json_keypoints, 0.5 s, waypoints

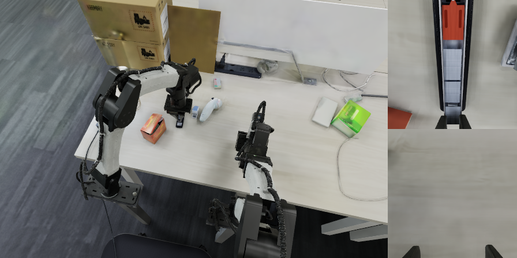R 291 -229 76, 76 2 -66, 2 -100 0, 57. L 336 61 47, -6 0 -100, 7 -100 0, 11. Camera -165 -112 855, 49 11 -86, 21 -98 0
{"right": {"points": [200.8, -230.6, 154.2, 290.5, -190.1, 75.5, 292.4, -267.0, 75.7]}, "left": {"points": [343.1, 61.2, 166.8, 337.6, 45.4, 47.0, 335.3, 76.2, 47.0]}}

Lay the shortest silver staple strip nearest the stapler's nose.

{"right": {"points": [200.7, -230.5, 154.0, 290.4, -189.6, 75.3, 292.4, -267.1, 75.5]}, "left": {"points": [343.7, 61.2, 177.4, 338.5, 39.9, 57.6, 335.4, 81.7, 57.6]}}
